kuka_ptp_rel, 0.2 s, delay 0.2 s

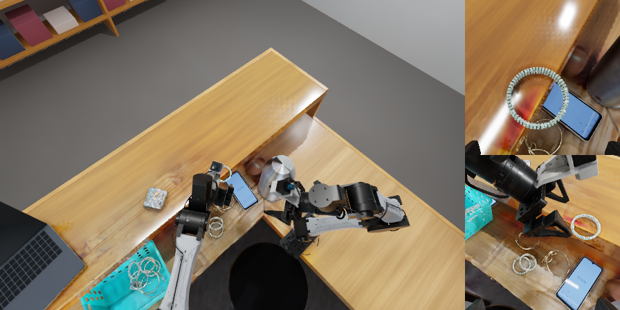R joints 50 44 86 -74 15 9, 146 -204 386, 72 47 -52, 54 -84 -1, 79. L joints -52 117 121 -46 8 6, 330 -144 271, 35 -66 -66, -88 -48 1, 93. Camera 68 21 1092, 34 -30 -89, -67 -75 0

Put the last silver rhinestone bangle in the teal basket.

R: GRIP(79.3)
L: PTP_REL {A1 0.04, A2 0.34, A3 0.60, A4 -0.29, A5 0.13, A6 0.15}
L: GRIP(93.9)
